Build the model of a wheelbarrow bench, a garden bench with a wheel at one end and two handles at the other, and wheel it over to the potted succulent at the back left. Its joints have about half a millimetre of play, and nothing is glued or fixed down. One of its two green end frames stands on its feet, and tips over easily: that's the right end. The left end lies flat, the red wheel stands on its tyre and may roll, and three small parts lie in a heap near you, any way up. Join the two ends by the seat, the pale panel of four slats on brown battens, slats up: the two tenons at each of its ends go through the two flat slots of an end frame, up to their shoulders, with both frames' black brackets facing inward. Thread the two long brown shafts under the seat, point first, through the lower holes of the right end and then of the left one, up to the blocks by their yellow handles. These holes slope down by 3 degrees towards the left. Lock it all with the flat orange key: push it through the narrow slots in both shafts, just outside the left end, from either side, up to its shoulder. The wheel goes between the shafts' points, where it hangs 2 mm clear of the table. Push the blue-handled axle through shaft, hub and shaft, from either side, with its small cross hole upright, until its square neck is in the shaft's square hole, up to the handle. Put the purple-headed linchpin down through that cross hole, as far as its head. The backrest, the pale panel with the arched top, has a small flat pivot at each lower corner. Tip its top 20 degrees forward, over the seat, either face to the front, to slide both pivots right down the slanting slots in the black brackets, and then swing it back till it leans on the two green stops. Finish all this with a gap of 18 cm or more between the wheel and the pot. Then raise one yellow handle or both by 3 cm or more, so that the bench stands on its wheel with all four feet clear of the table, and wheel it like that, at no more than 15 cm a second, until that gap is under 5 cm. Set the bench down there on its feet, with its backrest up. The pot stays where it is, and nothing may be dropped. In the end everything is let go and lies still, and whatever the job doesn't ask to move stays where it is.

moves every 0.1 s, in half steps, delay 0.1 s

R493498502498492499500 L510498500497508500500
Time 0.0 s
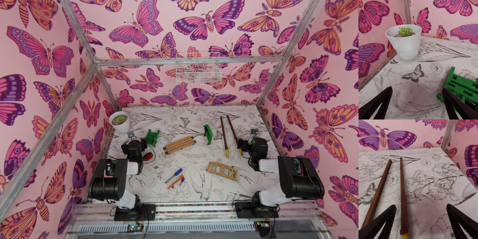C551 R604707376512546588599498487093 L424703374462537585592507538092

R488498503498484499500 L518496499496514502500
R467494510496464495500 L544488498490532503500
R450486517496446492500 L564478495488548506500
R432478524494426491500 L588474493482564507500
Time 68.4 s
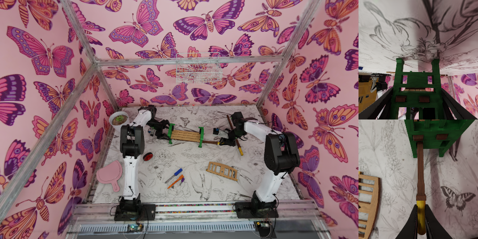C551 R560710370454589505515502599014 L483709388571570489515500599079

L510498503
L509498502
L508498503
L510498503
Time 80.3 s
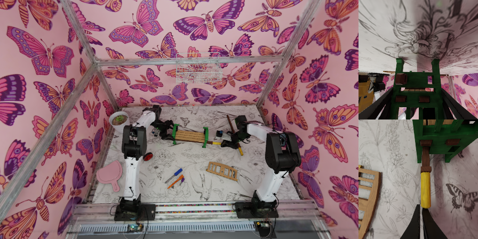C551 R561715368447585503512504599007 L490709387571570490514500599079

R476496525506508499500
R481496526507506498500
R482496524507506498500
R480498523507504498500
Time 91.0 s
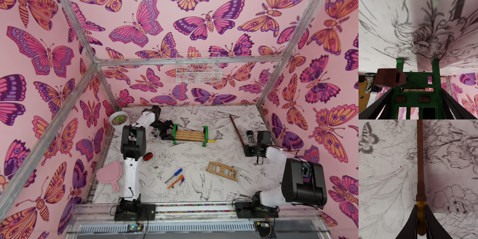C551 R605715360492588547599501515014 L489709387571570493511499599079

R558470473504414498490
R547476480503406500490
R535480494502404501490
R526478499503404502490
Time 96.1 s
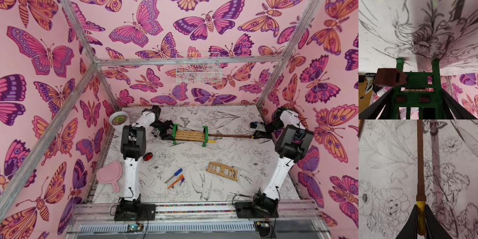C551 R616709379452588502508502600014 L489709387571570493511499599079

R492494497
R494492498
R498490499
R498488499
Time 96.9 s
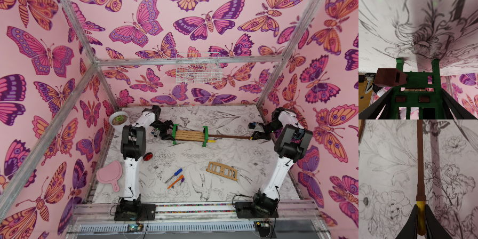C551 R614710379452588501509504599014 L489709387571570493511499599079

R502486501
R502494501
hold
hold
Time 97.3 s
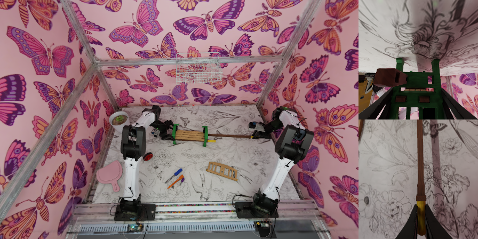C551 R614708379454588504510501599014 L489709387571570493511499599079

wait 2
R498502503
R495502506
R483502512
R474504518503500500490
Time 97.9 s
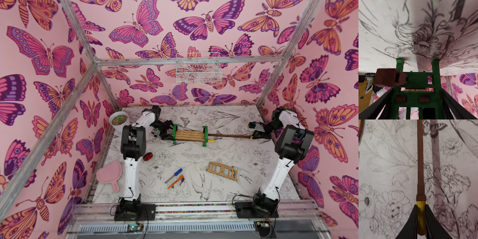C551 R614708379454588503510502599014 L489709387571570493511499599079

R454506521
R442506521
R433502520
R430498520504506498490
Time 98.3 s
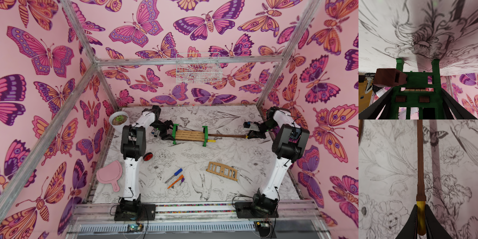C551 R604709381453588502509502600014 L489709387571570493511499599079

R428498519504506498490
R428500519504506498490
R427500520503506500490
R426502519503506500490
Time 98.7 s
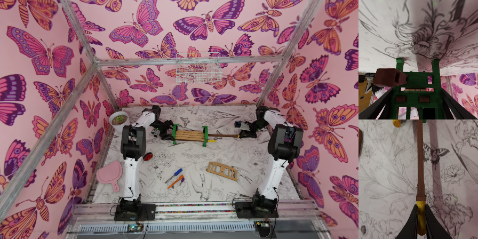C551 R591710382454589502509502600014 L489709387571570493511499599079

R428502519504506501490
R432500517504504501490
R455498516504504501490
R461498516
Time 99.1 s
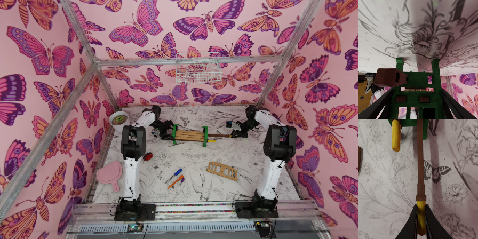C551 R579710383454589502509502600014 L489709387571570493511499599079

R465500514
R472500511
R472498511
R476498512
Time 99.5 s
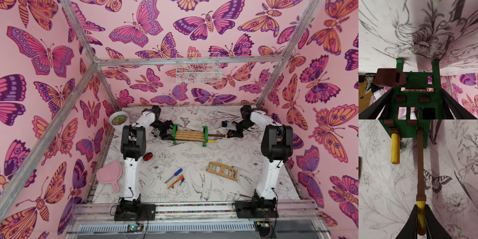C551 R574711383453588502510503599014 L489709387571570493511499599079

R479498512504500501490
R480498513
R482498511
R483498512
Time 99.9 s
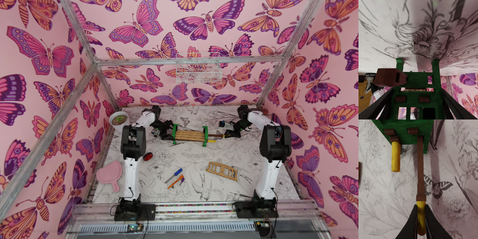C551 R571711384453588502510503600014 L489709387571570493511499599079

R486498512
R487498510
R488498509503498500490
R493498510
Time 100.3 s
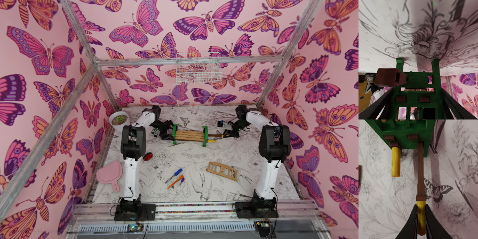C551 R569711384453588502509503600014 L489709387571570493511499599079

R496498509
R497498510
R498498509
R497498510
R498498509
R498498509
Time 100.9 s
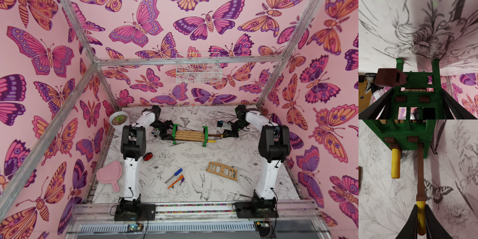C551 R568710384453588502509503600014 L489709387571570493511499599079

R500500507
R500500507
R501502506
R500504503
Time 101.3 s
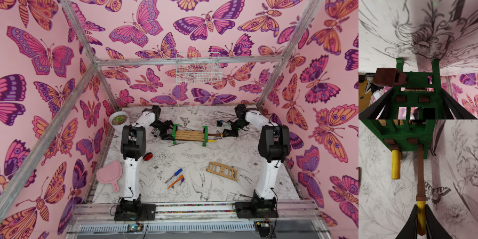C551 R568710385454588503509501600014 L489709387571570493511499599079

R502506501
R500506500
R500506500
R500506500
R500506500
R500504500
R500504500
hold
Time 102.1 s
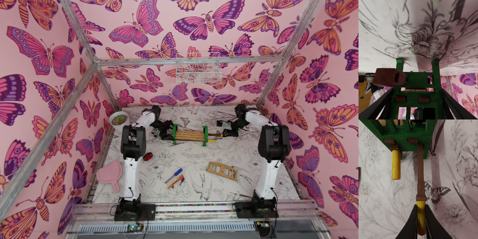C551 R568710385454589503509502600014 L489709387571570493511499599079

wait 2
L502498501
hold
L503496500
L504494501
L504494501
L504494501
L507494500
L507494500
L507494500
L507494500
L510492500
L513492500
L514492501
L513492502
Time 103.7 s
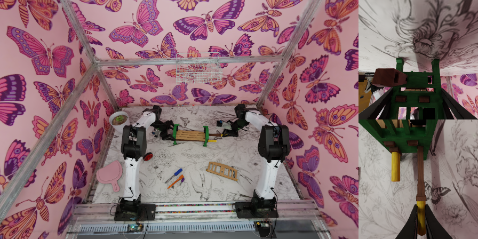C551 R568710385454589503509501600014 L491709386571570492511501599079

L512492504
L514492505
L514492505
L511492506
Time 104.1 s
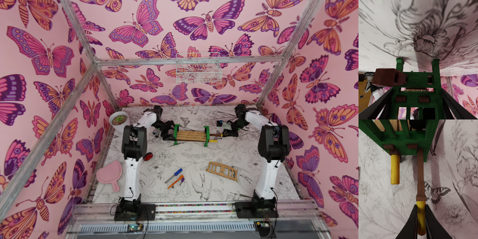C551 R568710385454589503508501600014 L492709386571570492511501599079

L506492505
L504492505
L504492505
L504494505
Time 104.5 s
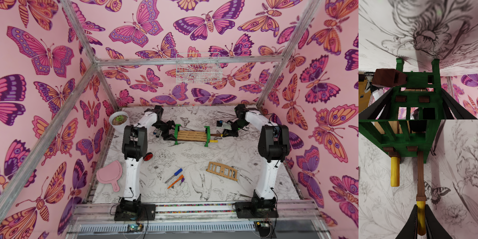C551 R568710385454589503508501600014 L493708386571570492511501599079

L504494505
L504496505
L502496504
L502496504
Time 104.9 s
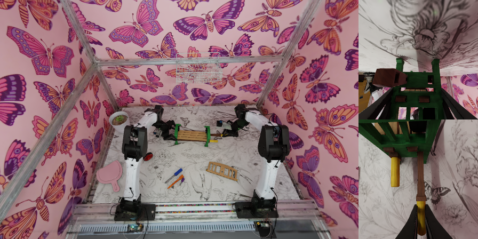C551 R568710385454589503508501600014 L493708387571570492510500599079

L502496501
L502496501
L502496501
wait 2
R501500498501500498520
R501500498501500498520
R501500498500500500517
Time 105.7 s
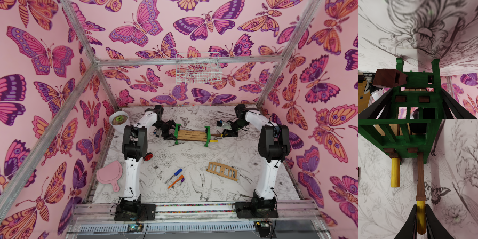C551 R568710385453588503509501600032 L493708387571570493511499599079

R503502500
L496504499
L496504499
L497504498
L497504498
R513504500 L498504499
R520504500 L498504499
R534508498502500504500 L498506499
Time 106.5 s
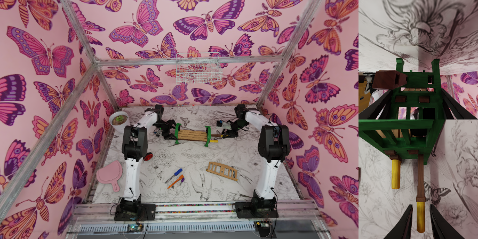C551 R568710385453588503508502600033 L493707387571570493511499599079

R548512496501500506500 L498506499
R558514493501500508500 L498508499497498500490
R556512495503498510500 L500510497
R539514492500496510500 L500510497
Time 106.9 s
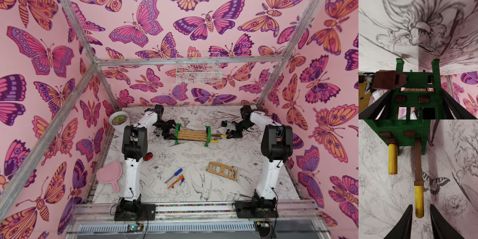C551 R577712385451587505511501599033 L493707387571570493511499599079

R522514491498494509500 L500510497
R507512490498494506500 L500510497
R498512489496494505500 L500510497
R496510489495496504475 L498510499
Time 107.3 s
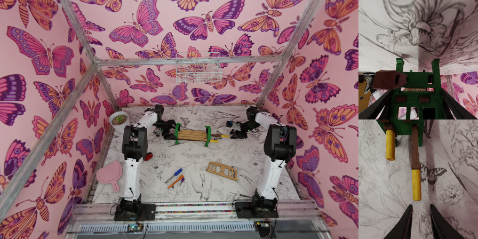C551 R581712385449586507511499599033 L493707387571570493510499599079

R494510491495498504475 L498508499
R497510490493498502487 L498506499
R497510490493498502500 L500506497
R499508492493498502500 L500506497
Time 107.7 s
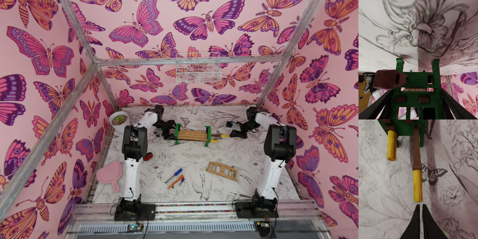C551 R581713384448585506510500599007 L493708387571570493510499599079

R498506493 L498504499
hold
R499496502
R495496504
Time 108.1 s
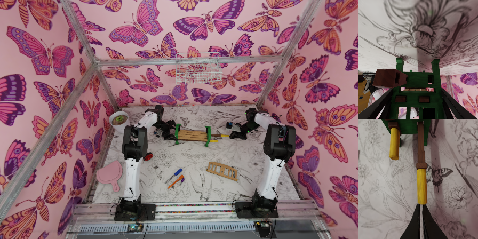C551 R581714383447585503509502600007 L493708387571570493510499600079

R486496505
R475496506
R464498508
R453498510
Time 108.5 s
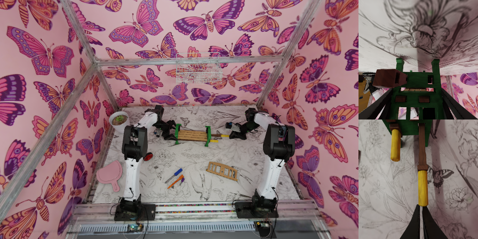C551 R578714383447585502508503600007 L493708387571570493510499600079

R448500513
R448500513
R448500513503506500500
R450500513503506500500
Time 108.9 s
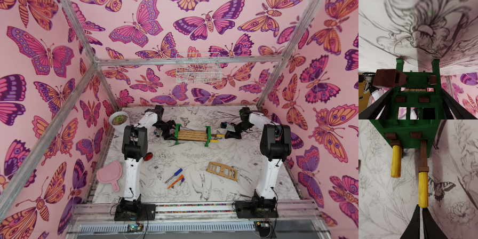C551 R570714384447585501507503600007 L493708387571570493510500600079

R456500512503506500500
R469500512503506500500
R474500511503506500500
R477500510503506500500
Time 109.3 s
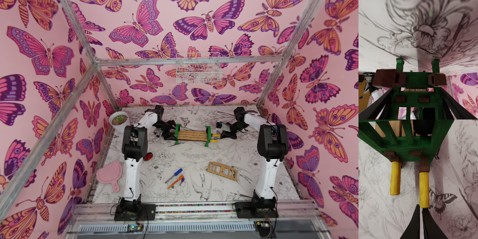C551 R565714384447585501507503600007 L493708387571570493510500600079

R478500509
R477500510
R478502509
R478502509
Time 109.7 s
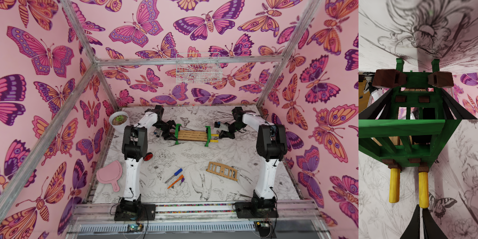C551 R562714385447585501508503600007 L493708387571570493510500600079

R480502510
R483502510
R486502509
R488502509
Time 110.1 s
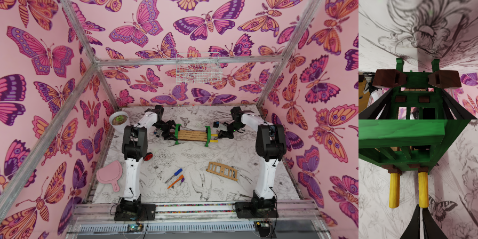C551 R561714385447585501509504600007 L493708387571570493510500600079

R488502509
R488502509
R488502509
R490502507
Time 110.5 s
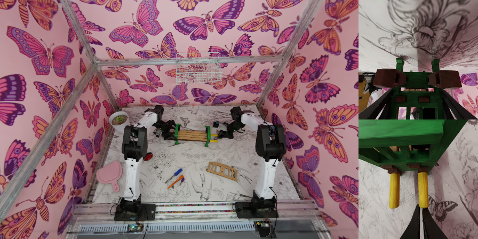C551 R561714385447585502510504599007 L493708387571570493510500600079

R492502504
R493500502
R496500499
R496498499
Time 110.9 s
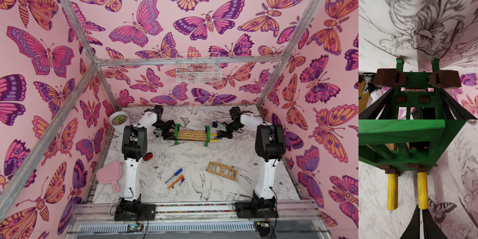C551 R560715386448585503510503599007 L492708387571570493509500600079

R496498499
R496496499
R496496499
R497496500
R497496500
R498496499
R497496500
R498496499
R497496500
R497496500
R497496500
R497496500
R497496500
R497496500
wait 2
R507494500 L501500498500500500514
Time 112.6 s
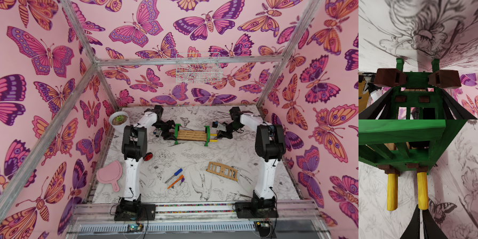C551 R560715386448585503510503599007 L492708387571570493509500600079

R516490502 L501500498500500500513
R526468502502500501540 L501500498500500500512
R539446502503500500540 L497502498
R543404502503502500540 L494504498
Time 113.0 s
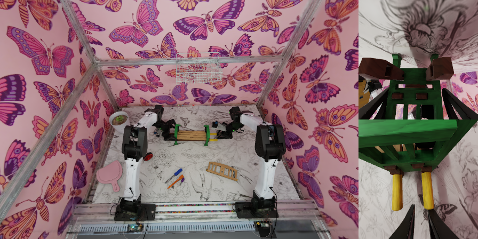C551 R559713386446584502508503600046 L494708387572569493510499599091

R548372499502504497540 L491504498
R532352494501504496533 L482498501
R512352487498504496514 L473490502
R472392477494504498500 L459470504
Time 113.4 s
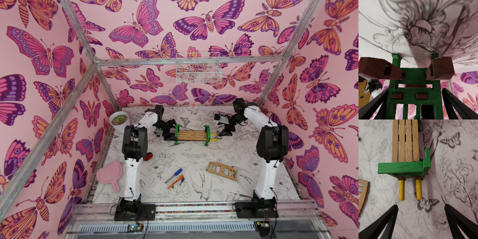C551 R559692389444583507507496600087 L494707387572569493511499599091

R440430467489504502500 L449450504
R404470465488506503500 L442432497501502506500
R386484479491510506500 L442422484501508506500
R379488494498514506500 L456432455507526508500
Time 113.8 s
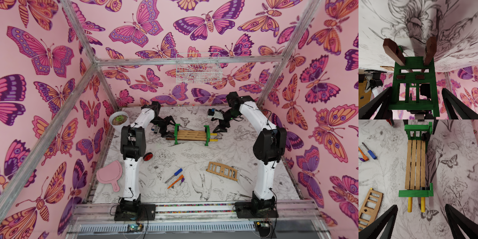C551 R541684383441581500501501600087 L489698389572569495511496599091

R380490507501516508500 L468442429513544512500
R398508516502518507500 L476468399519562514500
R415528524502518507500 L475478384528576519500
R452564534502520504500 L476480375537584518460
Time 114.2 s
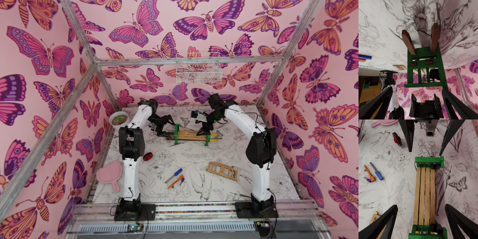C551 R517683379436577500500500600087 L486693381568572484534489593091

R481592538500520500500 L477484370541590518460
R508594543501518496500 L474488375541592518460
R518578546504516495500 L469494384543592520467
R519550544506514495500 L467496388543592520476
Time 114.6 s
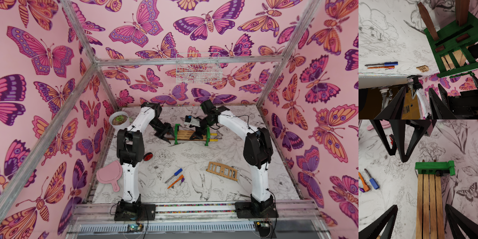C551 R512693378434575500502503600087 L486692363554579472570476567027

R523534540506512495500 L464498388543592520492
R524526535505512494500 L463496392544592518500
R526528532503512492500 L464498398547592518500
R528530529500512493500 L466500405548592516500
